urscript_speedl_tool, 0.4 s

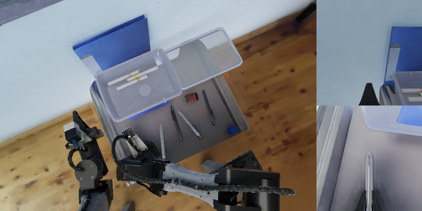R -74 850 12, -33 81 49, 84 1 55, 9. L -246 698 94, -41 1 91, 91 1 41, 0. Camera 864, 0 98 17, 100 0 0

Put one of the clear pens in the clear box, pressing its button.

speedl(in_tool([0.065, -0.007, -0.139, 0.17, -0.05, -0.14]), a=5) # right
rq_move(255) # right
speedl(in_tool([0.000, 0.000, 0.000, 0.00, 0.00, 0.00]), a=5) # left
rq_move(255) # left
